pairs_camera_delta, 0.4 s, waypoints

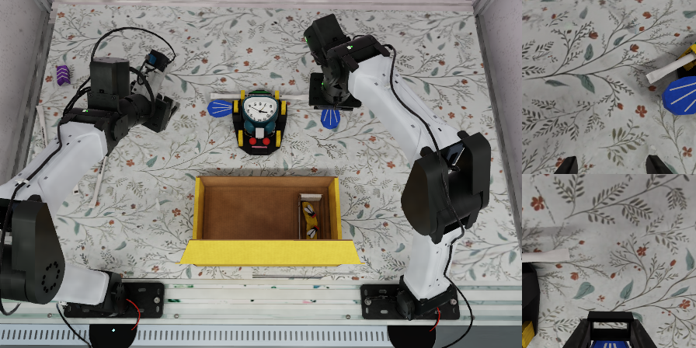R 153 -159 859, 7 6 100, 99 6 -8, 31. L -206 -158 850, 33 -33 88, 88 46 -15, 46. Camera 867, 1 -31 -95

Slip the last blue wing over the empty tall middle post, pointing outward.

R: position x=-26 y=-3 z=-8 rotation rx=-3.8 ry=-9.1 rz=-20.7 grip=-5 | L: position x=+4 y=+8 z=+4 rotation rx=-0.4 ry=+1.1 rz=+1.7 grip=+1
